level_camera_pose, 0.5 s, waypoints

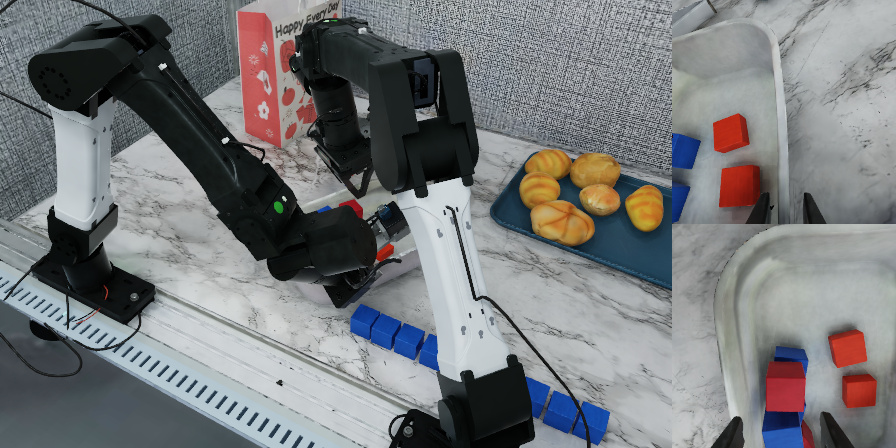R 27 548 762, 18 98 11, 47 1 -88, 44. L 51 598 613, 58 62 53, 47 27 -84, 20. Camera 658, 0 64 77, 100 0 0
R507637440518598511547501412044 L513649403558562553547527416020

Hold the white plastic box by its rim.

L513649404558562553547527416018
